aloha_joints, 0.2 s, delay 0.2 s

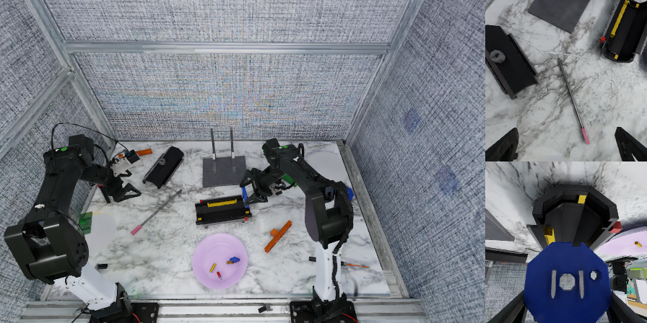R joints 18 118 99 -65 -42 98, 364 -72 125, -13 66 -74, -98 -20 -1, 75. L joints 16 98 92 -72 32 68, 359 316 200, 31 -46 -83, -83 -56 0, 95. Camera -126 -51 887, 65 -1 -76, -1 -100 1
[0.274, 1.708, 1.600, -1.264, 0.552, 1.195, 1.00, 0.311, 2.067, 1.724, -1.127, -0.739, 1.706, 0.79]

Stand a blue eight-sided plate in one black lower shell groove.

[0.274, 1.708, 1.600, -1.264, 0.552, 1.195, 1.00, 0.281, 2.031, 1.596, -1.019, -0.771, 1.732, 0.36]
